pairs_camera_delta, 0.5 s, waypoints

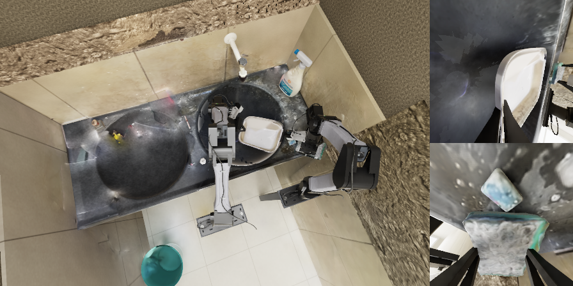R 440 16 1032, 23 37 90, 39 -88 26, 66. L 145 -70 1129, 76 26 60, 62 -1 -78, 3. Camera 1025, 0 -27 -96

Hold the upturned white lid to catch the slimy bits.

R: position x=-21 y=+0 z=+2 rotation rx=-0.1 ry=-0.1 rz=-0.2 grip=-11 | L: position x=+7 y=-1 z=-6 rotation rx=-0.2 ry=+0.4 rz=+0.0 grip=-3
